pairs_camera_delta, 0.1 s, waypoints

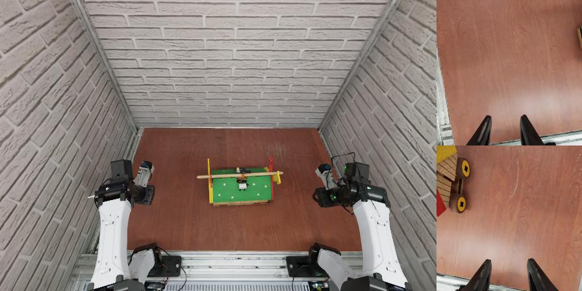R 397 197 767, -10 25 96, 98 -13 13, 42. L -271 186 762, 5 23 97, 98 16 -9, 30. Camera 903, 0 -63 -78

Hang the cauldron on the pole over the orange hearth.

R: position x=+3 y=+1 z=+0 rotation rx=-0.1 ry=+1.1 rz=-0.2 grip=+1 | L: position x=+1 y=+11 z=+1 rotation rx=-1.2 ry=+0.7 rz=-0.6 grip=+1
